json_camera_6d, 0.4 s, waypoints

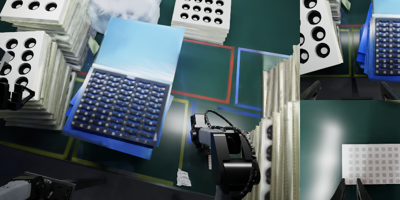R 286 222 904, 49 36 79, -8 93 -37, 20. L -380 -27 532, 12 -11 99, 97 21 -10, 93. Camera 943, 0 -35 -93
{"right": {"position": [0.286, 0.222, 0.904], "rotation": [0.867, -0.116, -0.485, -0.083, 0.925, -0.371], "gripper": 0.020}, "left": {"position": [-0.380, -0.027, 0.532], "rotation": [0.196, -0.972, -0.132, 0.973, 0.210, -0.098], "gripper": 0.093}}

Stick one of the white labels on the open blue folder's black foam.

{"right": {"position": [0.285, 0.225, 0.909], "rotation": [0.867, -0.119, -0.483, -0.079, 0.925, -0.372], "gripper": 0.020}, "left": {"position": [-0.380, -0.026, 0.532], "rotation": [0.196, -0.972, -0.132, 0.973, 0.210, -0.098], "gripper": 0.093}}
